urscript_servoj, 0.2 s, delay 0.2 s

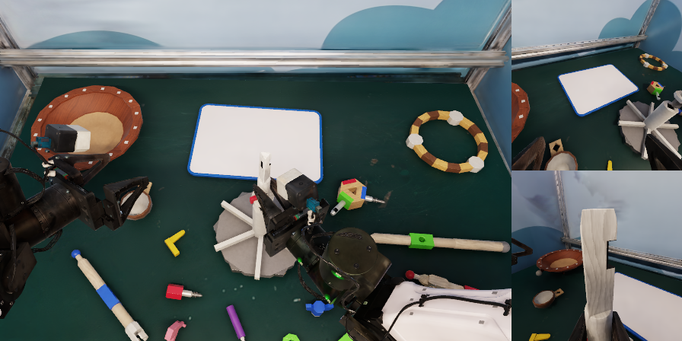R joints 51 89 26 64 17 -1, 301 -12 194, 83 56 1, 56 -83 0, 20. L joints 4 62 31 9 41 4, 331 220 197, 74 -61 -29, -58 -79 19, 97. Camera 4 10 703, 54 -1 -84, -1 -100 1
servoj([0.8983, 1.5571, 0.4566, 1.1222, 0.2986, -0.0092]) # right
rq_move(203) # right
servoj([0.0735, 1.0851, 0.5387, 0.1590, 0.7196, 0.0646]) # left
rq_move(0) # left

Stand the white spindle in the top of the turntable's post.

servoj([0.8816, 1.5694, 0.4560, 1.1314, 0.2806, -0.0086]) # right
rq_move(255) # right
